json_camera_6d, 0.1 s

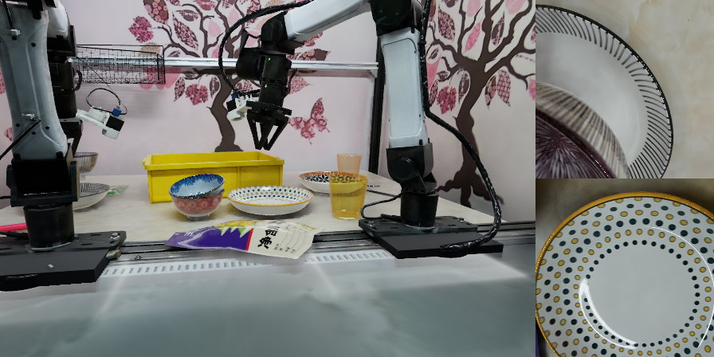R -10 -81 771, -18 97 16, 53 -4 85, 33. L -429 -49 711, -11 91 39, 41 40 -82, 3. Camera 216, 0 -98 -18
{"right": {"position": [-0.010, -0.081, 0.771], "rotation": [-0.831, -0.236, 0.504, 0.526, -0.041, 0.849], "gripper": 0.033}, "left": {"position": [-0.429, -0.049, 0.711], "rotation": [0.906, -0.074, 0.417, 0.410, 0.401, -0.819], "gripper": 0.003}}

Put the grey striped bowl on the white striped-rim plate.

{"right": {"position": [-0.052, -0.082, 0.758], "rotation": [-0.782, -0.242, 0.575, 0.584, 0.039, 0.811], "gripper": 0.034}, "left": {"position": [-0.453, -0.030, 0.730], "rotation": [0.883, -0.081, 0.463, 0.448, 0.442, -0.777], "gripper": 0.000}}
